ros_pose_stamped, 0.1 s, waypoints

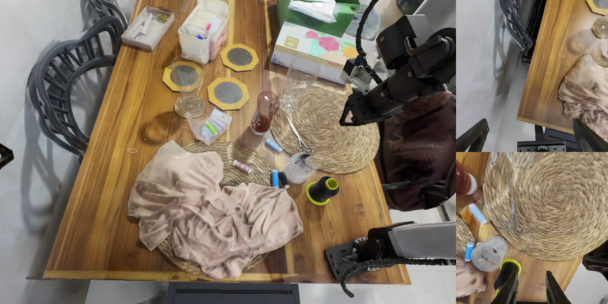R 290 -326 166, 19 1 -98, 4 -100 -1, 32. L 268 350 299, 45 -3 -89, -2 -100 2, 93. Camera 69 76 596, 42 -19 -89, -26 -96 9
right_pose: {position: {x: 0.2903, y: -0.3255, z: 0.1656}, orientation: {x: -0.995, y: -0.019, z: -0.096, w: 0.005}}
right_gripper: {position: 0.0317}
left_pose: {position: {x: 0.2682, y: 0.3499, z: 0.2995}, orientation: {x: 0.972, y: -0.010, z: 0.233, w: 0.011}}
left_gripper: {position: 0.0932}

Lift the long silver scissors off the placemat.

right_pose: {position: {x: 0.2929, y: -0.3159, z: 0.1256}, orientation: {x: -0.998, y: -0.011, z: -0.056, w: 0.001}}
right_gripper: {position: 0.0196}
